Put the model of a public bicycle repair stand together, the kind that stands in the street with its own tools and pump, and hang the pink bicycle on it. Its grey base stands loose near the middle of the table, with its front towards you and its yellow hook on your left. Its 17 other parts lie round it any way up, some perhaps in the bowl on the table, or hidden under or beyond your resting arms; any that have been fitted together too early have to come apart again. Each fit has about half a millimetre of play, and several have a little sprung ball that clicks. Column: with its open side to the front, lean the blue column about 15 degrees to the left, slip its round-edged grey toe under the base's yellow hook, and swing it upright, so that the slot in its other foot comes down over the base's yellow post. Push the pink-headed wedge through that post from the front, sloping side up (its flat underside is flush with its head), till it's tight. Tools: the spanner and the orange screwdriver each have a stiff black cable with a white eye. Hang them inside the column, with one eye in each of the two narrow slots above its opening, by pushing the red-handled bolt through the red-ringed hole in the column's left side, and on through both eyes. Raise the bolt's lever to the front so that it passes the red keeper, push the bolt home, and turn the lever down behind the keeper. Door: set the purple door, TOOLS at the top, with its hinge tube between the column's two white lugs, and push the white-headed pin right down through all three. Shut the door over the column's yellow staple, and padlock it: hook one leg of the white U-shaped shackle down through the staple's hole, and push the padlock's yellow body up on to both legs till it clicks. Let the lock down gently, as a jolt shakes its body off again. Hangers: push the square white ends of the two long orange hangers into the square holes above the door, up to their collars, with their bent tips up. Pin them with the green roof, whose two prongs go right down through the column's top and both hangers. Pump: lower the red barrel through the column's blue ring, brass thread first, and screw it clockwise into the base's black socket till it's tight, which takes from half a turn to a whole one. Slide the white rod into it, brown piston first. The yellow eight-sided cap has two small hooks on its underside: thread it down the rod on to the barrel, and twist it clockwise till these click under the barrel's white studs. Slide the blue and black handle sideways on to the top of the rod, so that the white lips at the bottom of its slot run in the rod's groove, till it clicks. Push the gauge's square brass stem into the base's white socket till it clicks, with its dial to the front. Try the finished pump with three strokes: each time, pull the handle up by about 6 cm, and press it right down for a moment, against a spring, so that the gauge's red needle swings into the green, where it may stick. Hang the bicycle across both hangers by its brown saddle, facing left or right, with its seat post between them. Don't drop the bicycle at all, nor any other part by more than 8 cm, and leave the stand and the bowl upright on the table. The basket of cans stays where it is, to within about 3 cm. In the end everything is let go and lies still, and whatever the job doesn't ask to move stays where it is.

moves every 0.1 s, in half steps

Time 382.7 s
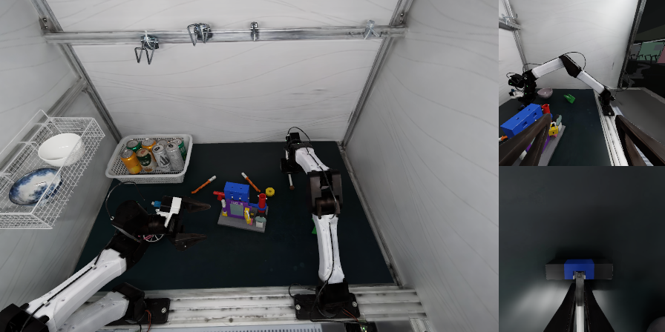C550 R546719427500594534600499503009 L470647325600492505505499400088

hold
R500494500
R501490496498498500500
R494472501502496502500
R489452510508494503500
R473426512519486509500
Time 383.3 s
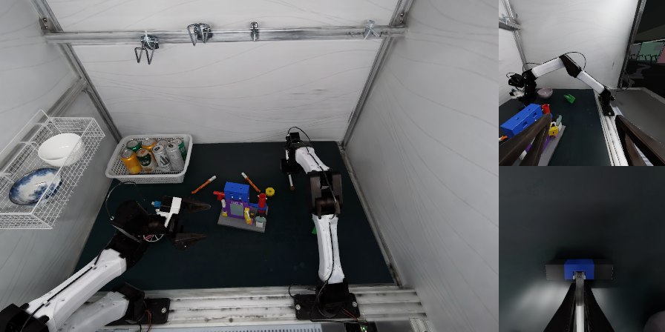C550 R546719425500595531600499504010 L470647325600492505505499400088

R461400511530478516500
R447378483537468523500
R439364466542462529500
R432360445547454534500
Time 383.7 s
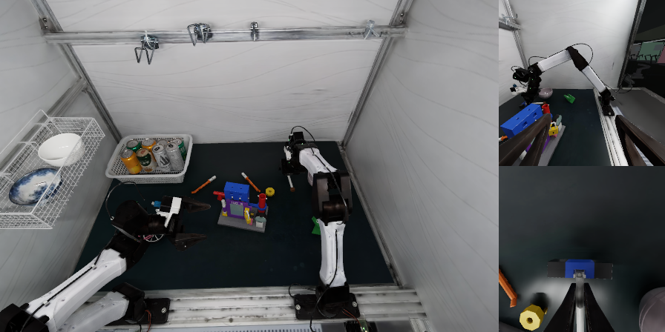C550 R541707416487592537599508515010 L470647325600492505505499400088

R429360435552450537500
R424366420554444541500
R421366412554442543500
R418368406559438544500
